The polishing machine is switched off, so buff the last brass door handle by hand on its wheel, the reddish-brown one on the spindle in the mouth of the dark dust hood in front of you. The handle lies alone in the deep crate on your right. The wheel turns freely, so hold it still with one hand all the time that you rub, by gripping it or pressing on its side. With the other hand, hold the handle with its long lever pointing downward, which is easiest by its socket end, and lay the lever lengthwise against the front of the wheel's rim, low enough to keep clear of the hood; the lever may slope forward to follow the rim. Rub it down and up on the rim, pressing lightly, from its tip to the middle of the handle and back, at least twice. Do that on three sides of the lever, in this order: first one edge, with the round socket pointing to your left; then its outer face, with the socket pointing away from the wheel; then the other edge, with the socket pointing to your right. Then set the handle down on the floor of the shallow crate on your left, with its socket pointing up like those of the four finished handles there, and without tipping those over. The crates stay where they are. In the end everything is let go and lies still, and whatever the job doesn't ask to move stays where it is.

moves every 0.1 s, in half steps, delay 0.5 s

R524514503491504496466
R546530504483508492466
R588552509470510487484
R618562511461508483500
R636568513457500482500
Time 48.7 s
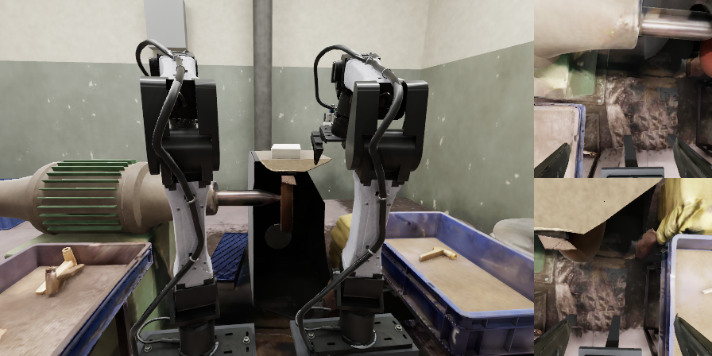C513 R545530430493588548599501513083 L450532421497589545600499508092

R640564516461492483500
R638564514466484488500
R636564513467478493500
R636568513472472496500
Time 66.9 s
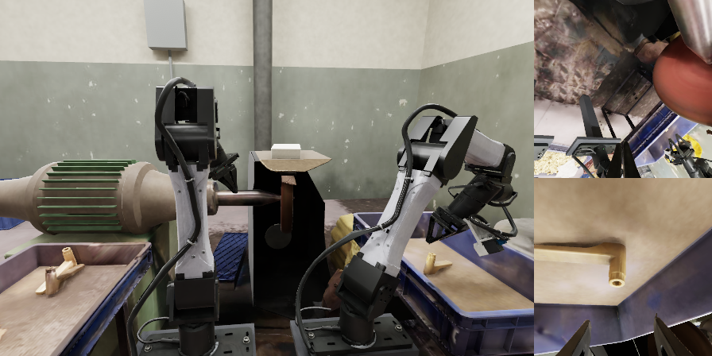C513 R609582421471595510423483438054 L482555434550586512556458572000

R521478507430462417500 L576504553454472455500
R523478515444464420500 L569502548457476460500
R536486506463474437500 L555496541468480468500
R542496493476482452500 L544494534475484474500
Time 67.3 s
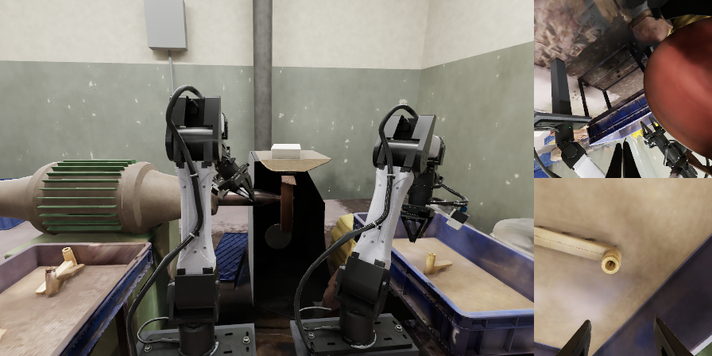C513 R603583424507594466435479427054 L494561440568574500534469589000

R542496487488490469500 L533490526482488480500
R536492487494494480500 L526490522487492483500
R526484491497496485500 L519492516492496488500
R522482494498498489500 L516492512496498491500
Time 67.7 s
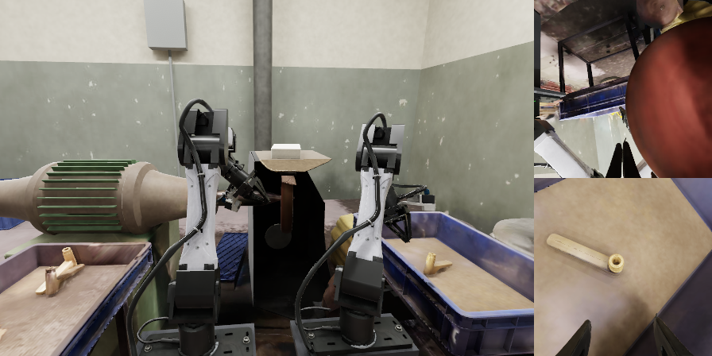C513 R602586427542573446443476422054 L503564446579561494519484597000

R519480496500498490500 L514492509497498493500
R517480498500498492500 L513492507499498494500
R517480498500498492500 L513492507499500494500
R517480498500498492500 L511492506
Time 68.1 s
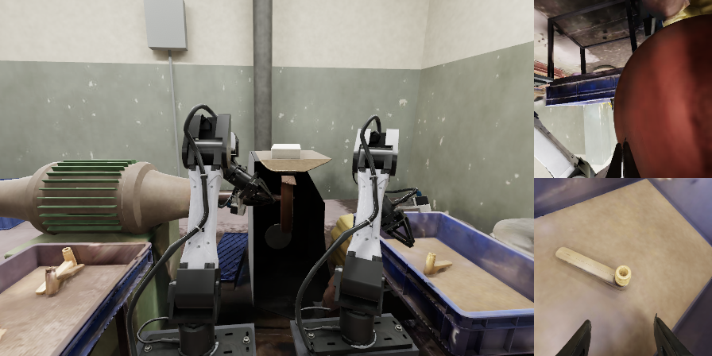C513 R605588425549568445443477421054 L505564448582557494515489598000

R517480498500498492500 L511494504
R515480497500498492500 L511494506
R515480497500498492500 L511494506
R515480497502498492500 L511494506
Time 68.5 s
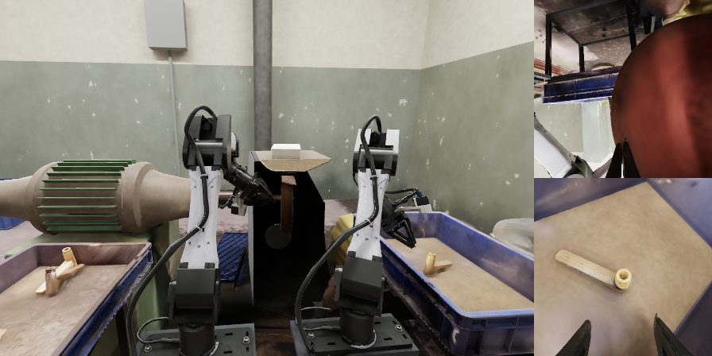C513 R605588425549567445443477421054 L505564449583556494514489598000

R515480499502498492500 L511494506
R515480499502498492500 L511494506
R515478499502498492500 L511494506
R515478499502498492500 L511494506
R515478499502498492500 L511494506
R515478499502498492500 L511494506
R515480499501500494500 L511494506
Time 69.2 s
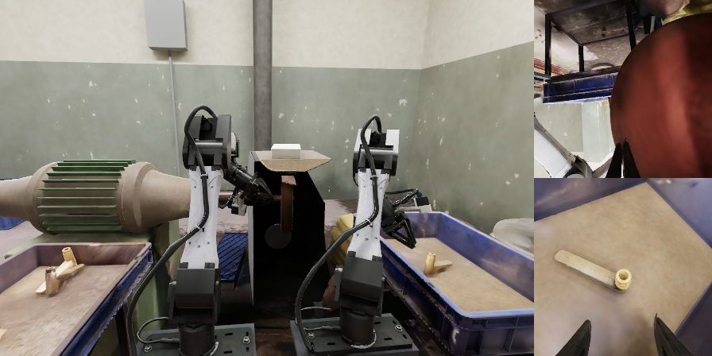C513 R605588425550567445443477421054 L505564449583556494514489598000

R510482500 L511494506
R507484504 L511494506
R505484505 L507496504
R503484505 L504498501
R503484505
R503484505
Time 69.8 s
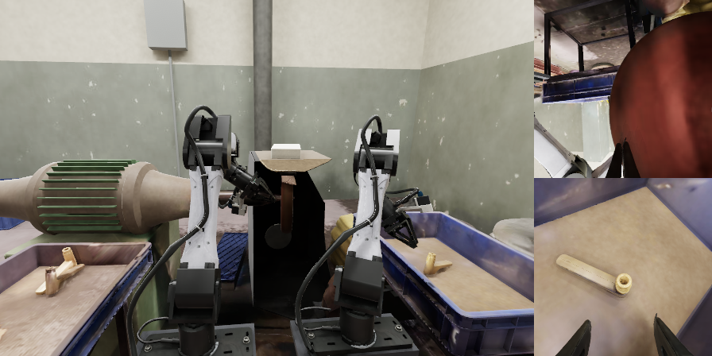C513 R606588424551566444443477421054 L506564449583555495514489598000

R503484505
R503484505
R513492495503496497500 L506498501
R524502485505494497500 L512498501
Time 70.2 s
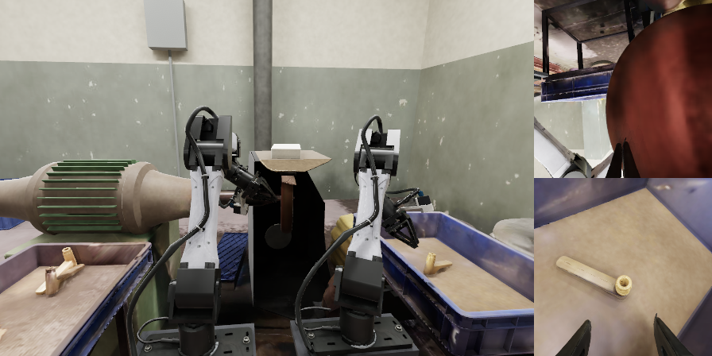C513 R606588424551565444443477421054 L506563450584554494514488598000

R529512469500494500500 L516496499
R530520457495492503500 L516496501
R525526460493492505500 L514494501
R522524464493492505500 L514492501498496500500
R516518473493492505500 L513492499
R511514478493492505500 L515490495
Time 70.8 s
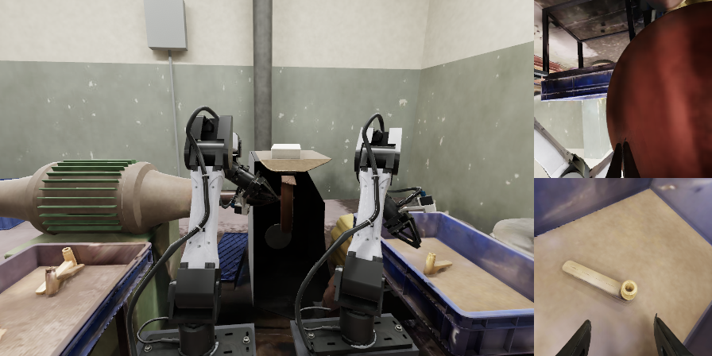C513 R610589422553566447442482420054 L508563449584554493515489598000

R503506486495494503500 L514490493
R500502492495494503500 L514490491
R499500496 L514490491
R499500496 L514490491
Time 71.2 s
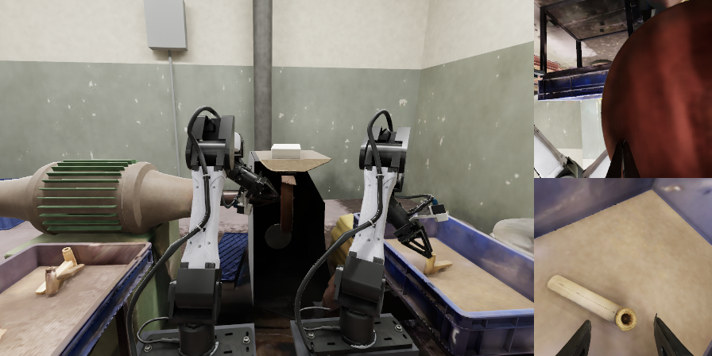C513 R615593417553566447444481420054 L509564451584554495512490599000

R497500495 L514490491
R497500495 L514490491
R497500495 L515490489
R499500496 L513488488
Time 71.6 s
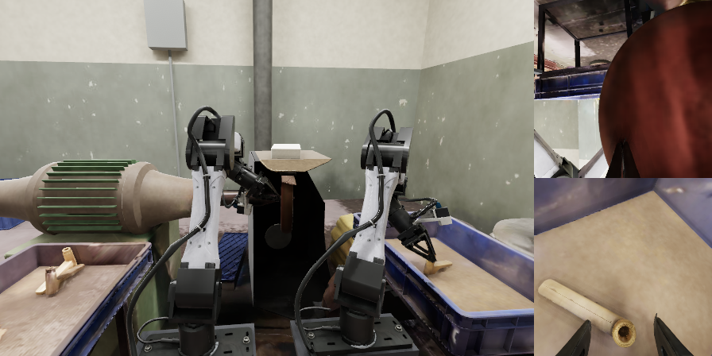C513 R615593416553566447445479419054 L509564451584555495511492599000

R499500496 L513488488
L515488489
R499500496 L513488488
R499500496 L513488488
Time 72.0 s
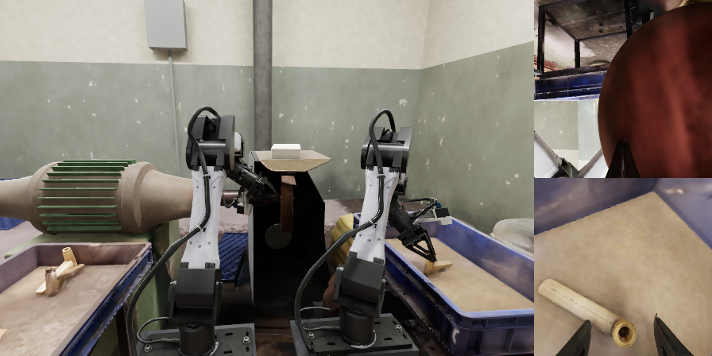C513 R615594416553566447445479419054 L509564451583555495511492599000

L513486488
L513488488
L515488489
L513488488
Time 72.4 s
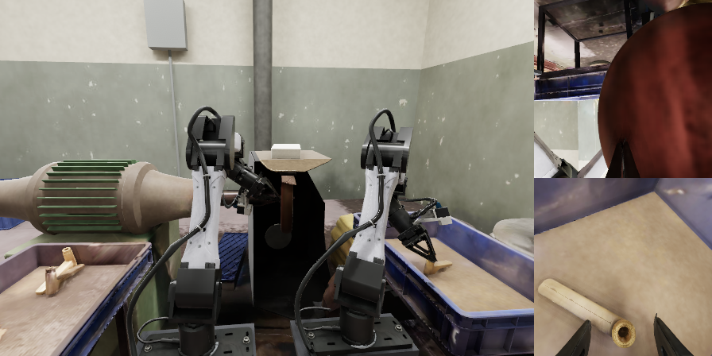C513 R615594416554566447446478419054 L509564451583555495511492599000

L513488488
L513486488
R500502500500500500482 L519484488503504497500
R500504502500500500482 L523482487503506495500
R500504500500502500460 L528480484502506492500
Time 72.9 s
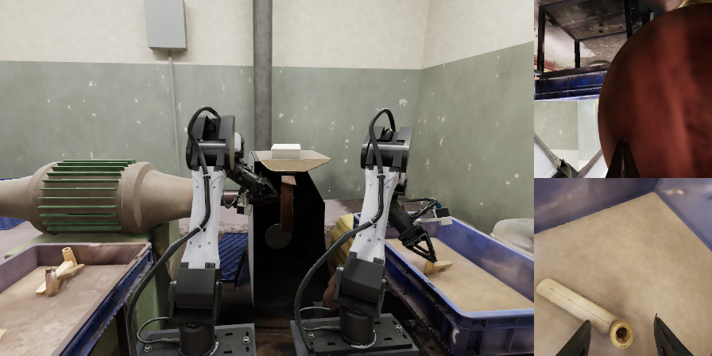C513 R615593416554566447446478419054 L509564451583555495511492599000

R500504500500502500463 L532476482502508490500
R502482502500500498481 L537474481503508488500
R503462503501500496481 L541472480503508486500
R489430512500478492481 L545470479501510484500
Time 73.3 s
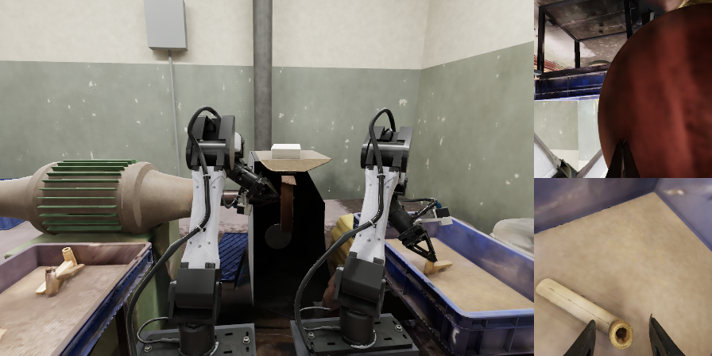C513 R615594416554566447446478418037 L509564451583555495511492599000

R478400524501458486490 L550466476502510482500
R451370538500424471490 L555464475502512482500
R427358552494400460490 L557462473500512480500
R402362544480390449490 L557462473502512480500
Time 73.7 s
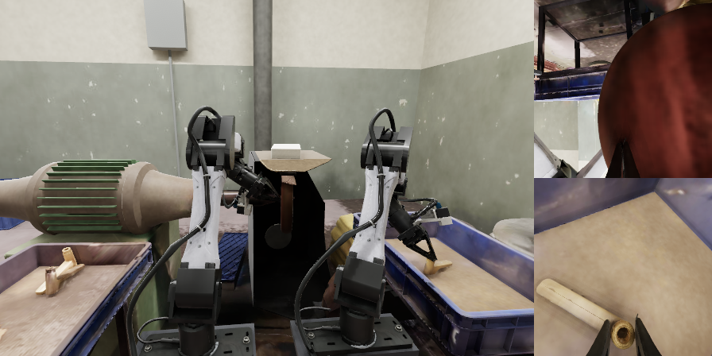C513 R614593415553566447447477418020 L509564451583555495511492599000

R390370534470392440490 L557462473502512480500
R374398516457400433490 L557462473500512480500
R361420507450408428490 L557462473502512480500
R355456499440414426490 L557462473502512480500
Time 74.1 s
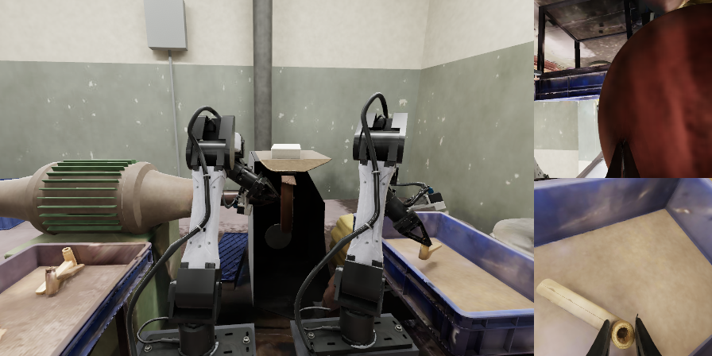C513 R607578421573563473473491404020 L509564451583555495512492599000

R354482493435420422490 L557462473500512480500
R355508487428428417490 L557462473500512480500
R355522487425432412490 L557462473502512480500
R358528486426436406490 L557462473502512480500
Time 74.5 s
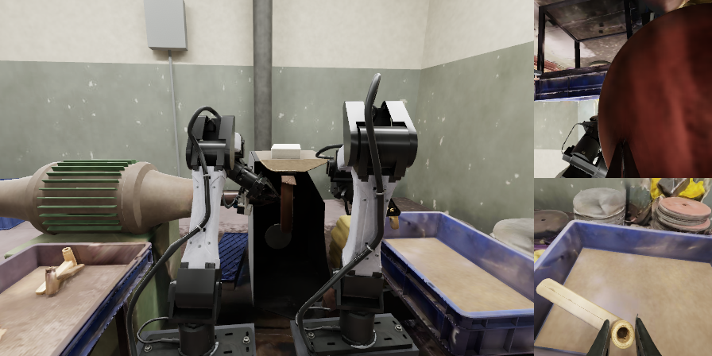C513 R581561429589532531537486408020 L509564451583555495512492599000

R358528486429440401490 L557462473500512480500
R357526489431446393490 L557462473500512480500
R356524493436450390490 L557462473502512480500
R369516498446460398490 L557462473502512480500
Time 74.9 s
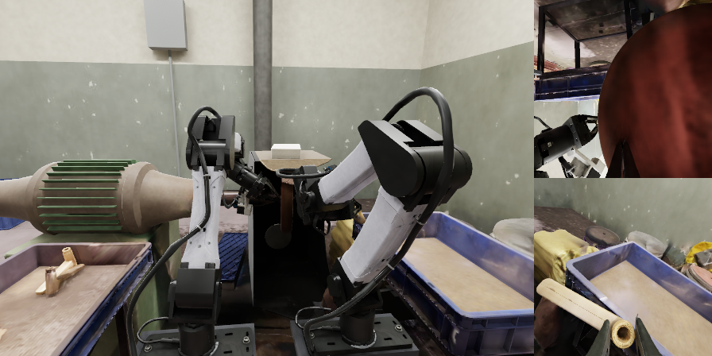C513 R553563429573513567562447442020 L509564451583555495512492599000

R381512503456466409490 L557462473502512480500
R411500513470478430490 L557462473500512480500
R429484524482484451490 L557462473500512480500
R452482524488490469490 L557462473502512480500
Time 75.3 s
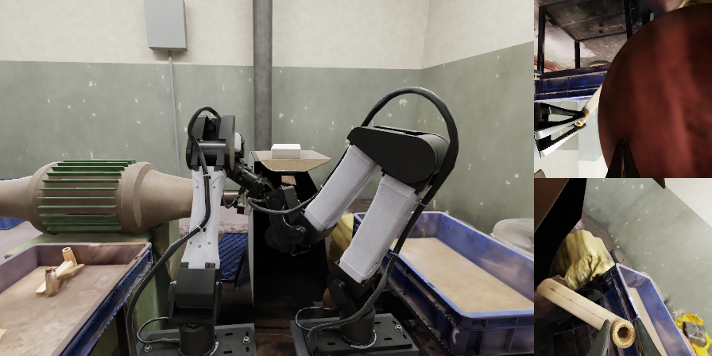C513 R528567428550505586543412480020 L509564451583555495512492599000

R460486522491490477490 L557462473502512480500
R466488517494490489490 L557462473500512480500
R468492516497490495490 L557462473500512480500
R468494514500490500490 L557462473502512480500
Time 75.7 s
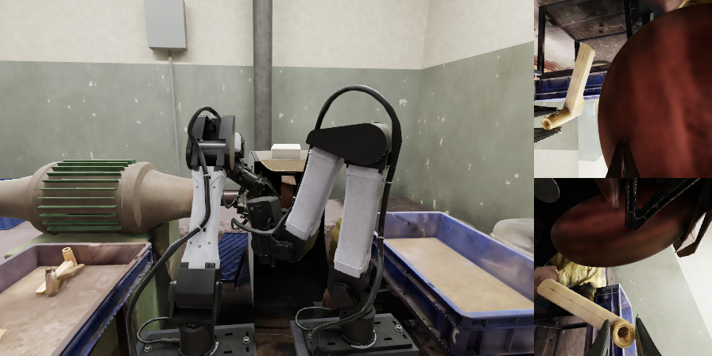C513 R517568429542503591516401495020 L509564451583555495512492599000

R470492514502492502490 L557462473502512480500
R471492512502492502490 L557462473502512480500
R471494512500492502490 L557462473500512480500
R471494512502492502490 L557462473500512480500
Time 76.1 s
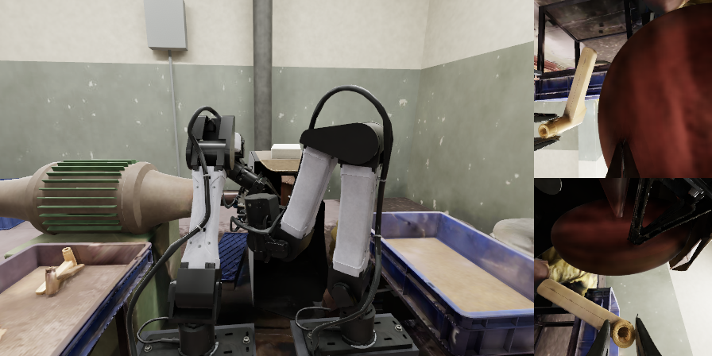C513 R516567430541502591506400500020 L509564451583555495512492599000

R471492512503492505490 L557462473502512480500
R473494513501492504490 L557462473502512480500
R473498511500492502490 L557462473500512480500
R473494511501492504490 L557462473500512480500
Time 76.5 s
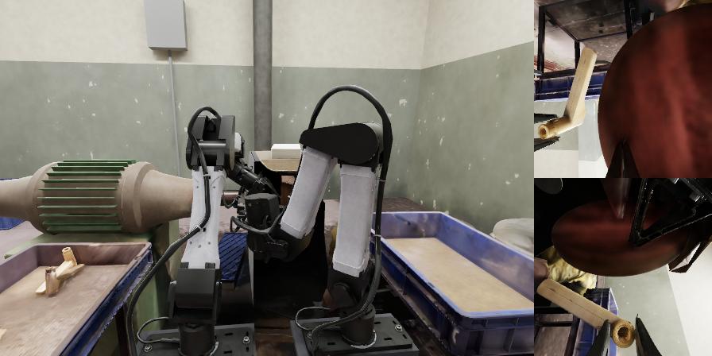C513 R515567430541502591504400501020 L509564451583555495512492599000

R473492513503492507490 L557462473502512480500
R473490513503492507490 L557462473502512480500
R473492513503492507490 L557462473500512480500
R473490513503492507490 L557462473502512480500
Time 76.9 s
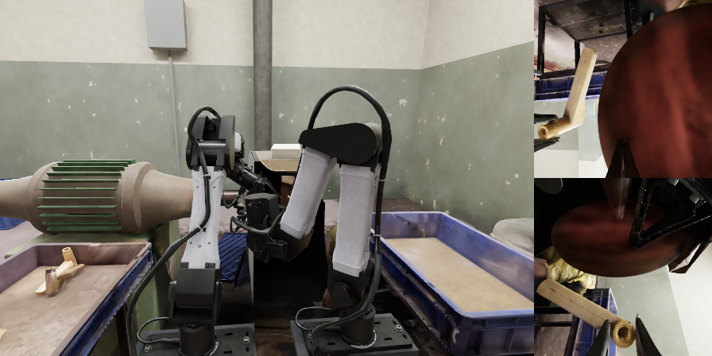C513 R515567430541502591503400501020 L509564451583555495512492599000

R473490513503492507490 L557462473502512480500
R473490513503492507490 L557462473500512480500
R473490511505492507490 L557462473500512480500
R473490511505492507490 L557462473502512480500
R477496509501494504490 L556462475502512480500
R479500510 L557462473500512480500
R480498508502494502490 L557462473500512480500
R480494508503494507490 L557462473502512480500
R480496508502494502490 L556462475502512480500
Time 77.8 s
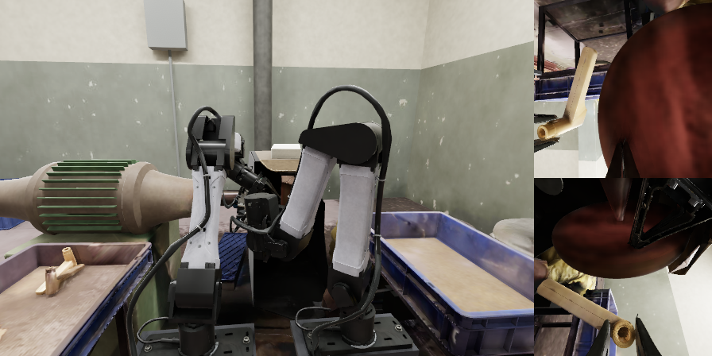C513 R515566430540502592507400499020 L509564451583555495512492599000

R482498506 L557462473500512480500
R482496506501494504490 L557462473500512480500
R482500506 L557462473502512480500
R482498506502494502490 L557462473502512480500
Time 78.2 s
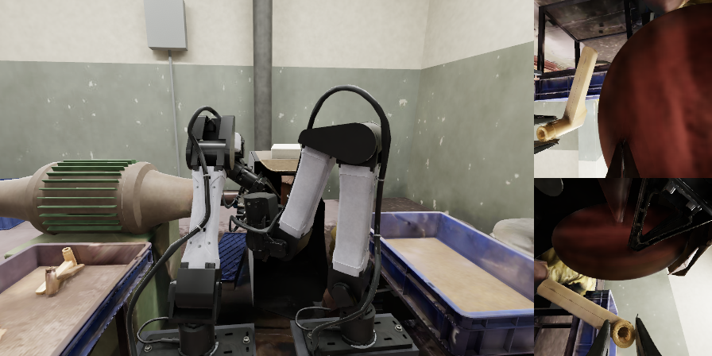C513 R514566430540502592505400500020 L509564451583555495512492599000

R482494506503494507490 L557462473500512480500
R482496506501496504490 L557462473500512480500
R482498506 L557462473502512480500
R482492506505496507490 L557462473502512480500
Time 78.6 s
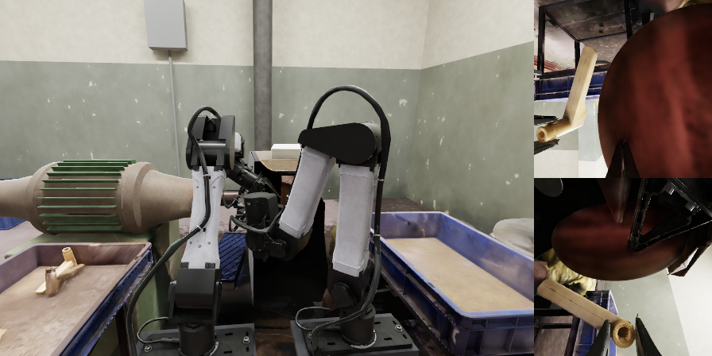C513 R514567430540503592503400501020 L509564451583555495512492599000

R484492507505496507490 L557462473500512480500
R484496507501496504490 L557462473500512480500
R484500507 L557462473502512480500
R484496507 L557462473502512480500
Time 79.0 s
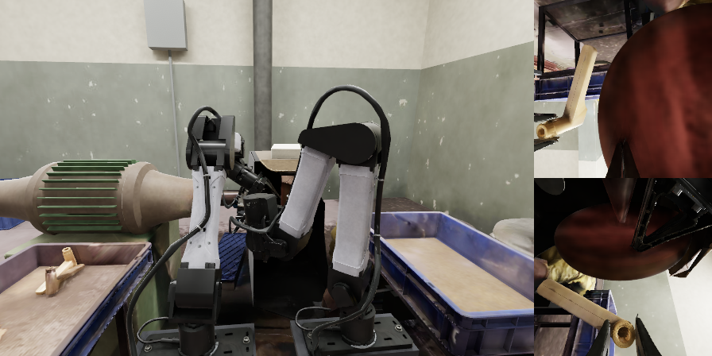C513 R514567430540503592504400501020 L509564451583555495512492599000

R482492506505496507490 L557462473500512480500
R482492506505494507490 L557462473500512480500
R482494506503496505490 L556462475502512480500
R484500507 L556462475502512480500
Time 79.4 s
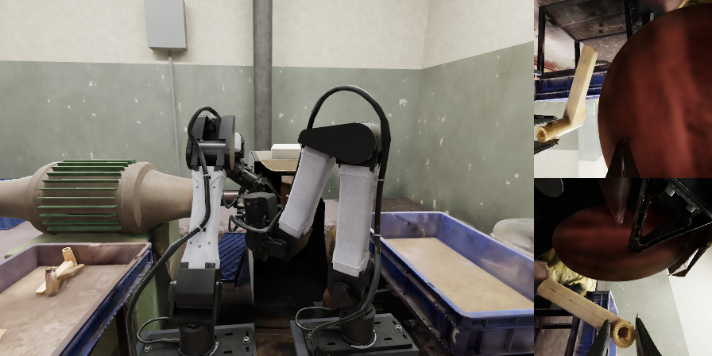C513 R514567430540503592503400502020 L509564451583555495512492599000

R485500505 L557462473502512480500
R470496526498492500490 L557462473500512480500
R457492546495488497490 L557462473500512480500
R458492552496488499490 L556460475502512480500
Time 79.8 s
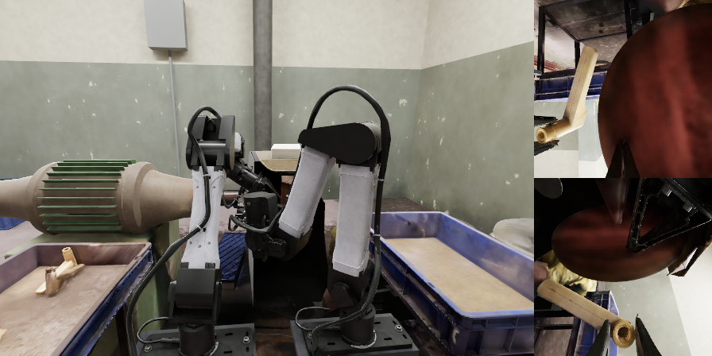C513 R514566431540502592506400500020 L509564451583555495512492599000

R466494546499488504490 L557460473503512478500
R472504537499490506490 L559458474503512478500
R473508531500492508490 L559454474503512476500
R473510529500492510490 L559452474503512476500
R471510531501492513490 L561450474503512476500
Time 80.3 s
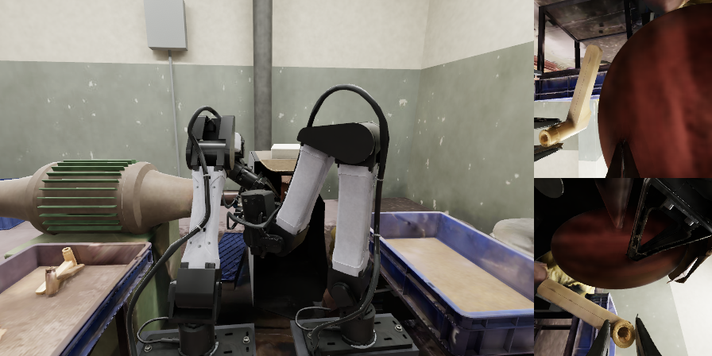C513 R511565435538503592505400502020 L509564451583555495512492599000

R471506531503492515490 L560448476504512474500
R471506531503494515490 L560448476504512474500
R472502527503492515490 L560448476504512474500
R472498525503492513490 L560448476504512474500
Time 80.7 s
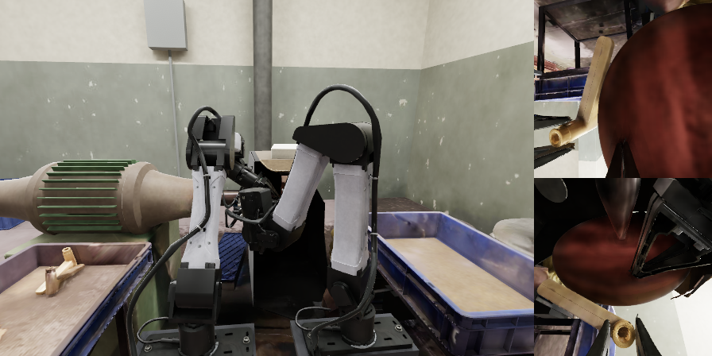C513 R510567438538505593504400504020 L509564451583555495512492599000

R473494523503492513490 L560448476504512474500
R473494523503492513490 L560448476504512474500
R473492523503492513490 L560448476504512474500
R473492521505492513490 L560448476504512474500
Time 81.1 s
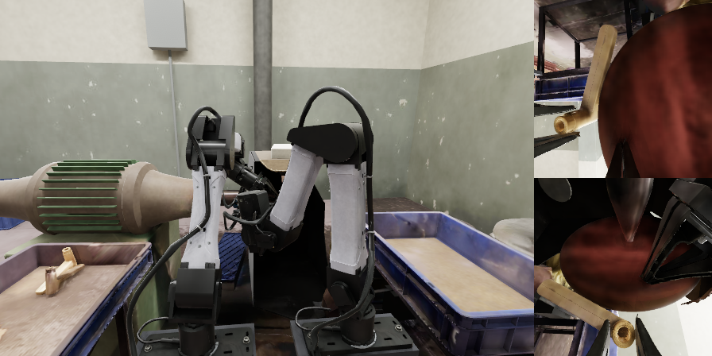C513 R510570439538507592504400505020 L509564451583555495512492599000

R473492521505492513490 L560448476504512474500
R473492521506490511490 L560448476504512474500
R473490521506490511490 L560448476504512474500
R473492519504490511490 L560448476504512474500
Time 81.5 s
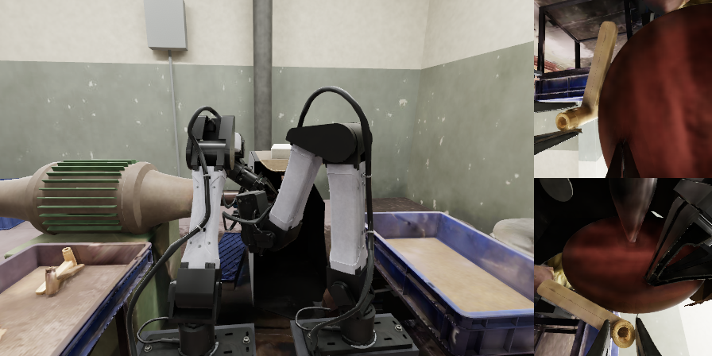C513 R510570440539507592504400506020 L509564451583555495512492599000

R473492519504490511490 L560448476504512474500
R473490519504490511490 L560448476504512474500
R492492507503494505490 L556460475503512478500
R510492492502500500490 L555472473499512484500
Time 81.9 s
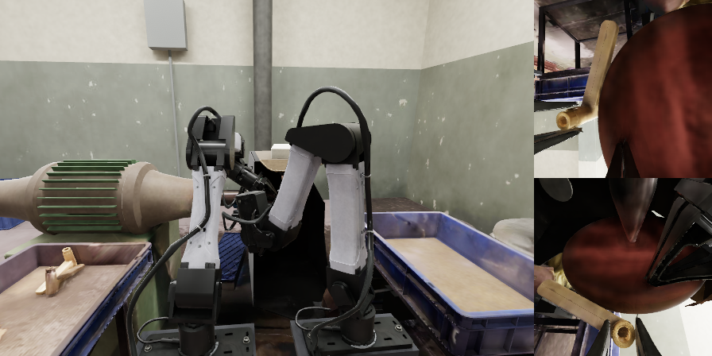C513 R510570440539507592505400505020 L509564451583555495512492599000

R510490490 L555472473499512484500
R508484490502498498490 L555470473499512484500
R507478487 L555472473500512482500
R508472481505498497490 L555472473500512482500
R505466479506498499490 L555472473499512484500
R503464478507496497490 L555472473499512484500
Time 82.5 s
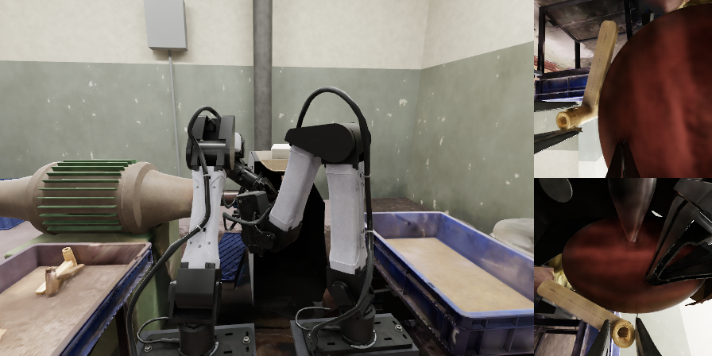C513 R511569439539506592506400505020 L509564451583555495512492599000

R499462477507494497490 L555472473499512484500
R497462477507492497490 L555474473499512484500
R494462478507490497490 L555474475499512484500
R492462480507490497490 L553474473499512484500
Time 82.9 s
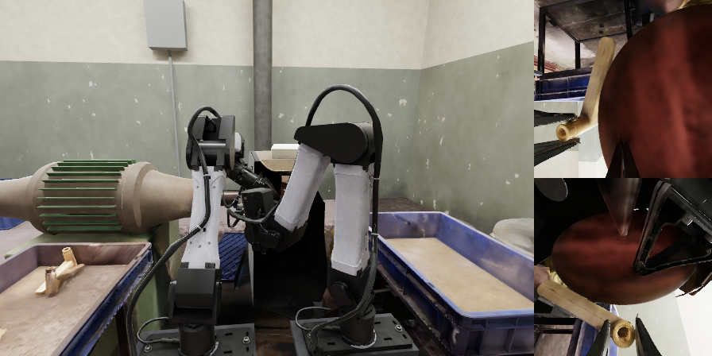C513 R513565437539504592506400502020 L509564451583555495512492599000

R493470486505490497490 L555474473499512484500
R490474490504492499490 L555474473499512484500
R484486501504492499490 L556462475500512480500
R475496511502492498490 L558452476503512476500
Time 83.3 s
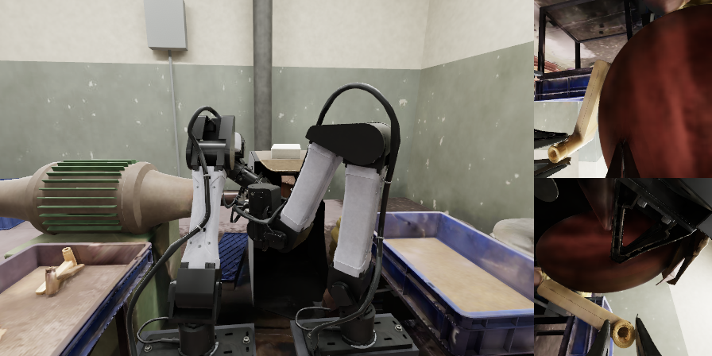C513 R514560433537500593506400498020 L509564451583556495512492599000

R474504517500492500490 L558452476503512476500
R473506519500492502490 L558452476503512476500
R472510525499492506490 L558452476503512476500
R471516531498492508490 L558452476503512476500
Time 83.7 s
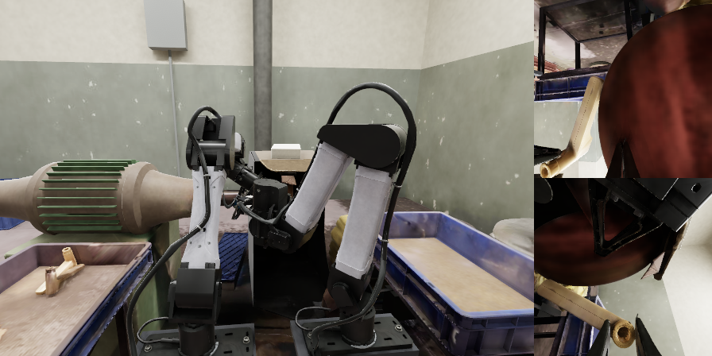C513 R514556431536498593504400496020 L509564451583556495512492599000

R470524532500494510490 L558452476504512474500
R470526534499494512490 L558450476504512474500
R472530533497496512490 L558450476504512474500
R474528533499496514490 L560450476504512474500
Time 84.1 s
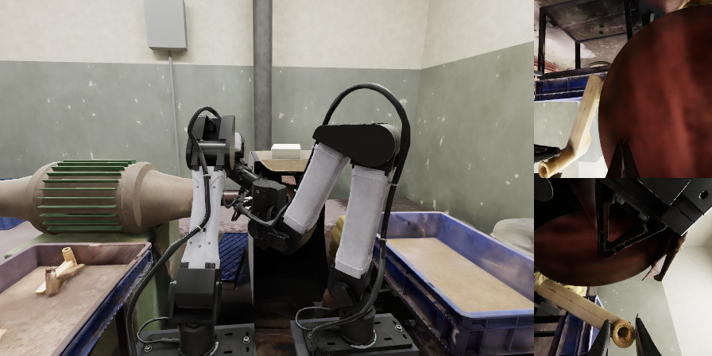C513 R514559432536500593501400499020 L509564451583556495512492599000

R475526531499498514490 L560448476504512474500
R475526531499498514490 L560446476504512474500
R476520527501498515490 L560446476504512474500
R478516524501496513490 L560446476504512474500
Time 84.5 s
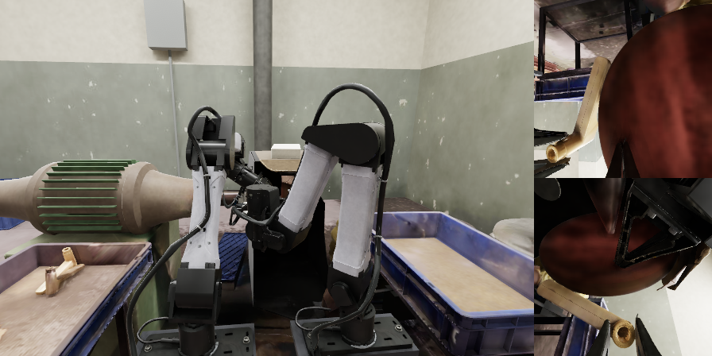C513 R512564436537503593501400503020 L509564451583556495512492599000

R492504510502500509490 L556458475503512478500
R503494497503502505490 L555470475500512482500
R503488495 L555470475500512482500
R504484493503500503490 L555470475500512482500
